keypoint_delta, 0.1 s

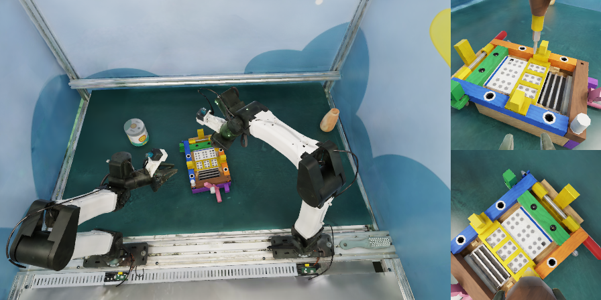R -29 770 528, -44 87 24, 48 0 88, 34. L -184 832 449, 79 36 49, 55 -6 -84, 20. Camera 946, 0 84 54, 100 0 0

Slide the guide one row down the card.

R496500498503497509491497490 L499492502504475509509470502
